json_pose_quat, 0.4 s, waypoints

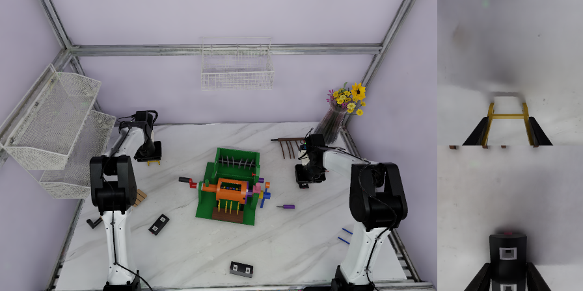R 414 -293 19, 25 0 -97, 2 -100 0, 35. L 513 314 44, 25 2 -97, 10 -100 0, 43. Camera -116 60 878, 64 -2 -77, -2 -100 0
{"right": {"position": [0.414, -0.293, 0.019], "rotation": [0.000, -0.992, -0.009, -0.127], "gripper": 0.035}, "left": {"position": [0.513, 0.314, 0.044], "rotation": [0.005, -0.991, -0.049, -0.126], "gripper": 0.043}}

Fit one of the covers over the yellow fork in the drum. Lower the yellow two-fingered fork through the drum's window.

{"right": {"position": [0.412, -0.291, 0.044], "rotation": [0.002, -0.991, -0.017, -0.132], "gripper": 0.000}, "left": {"position": [0.510, 0.309, 0.070], "gripper": 0.000}}
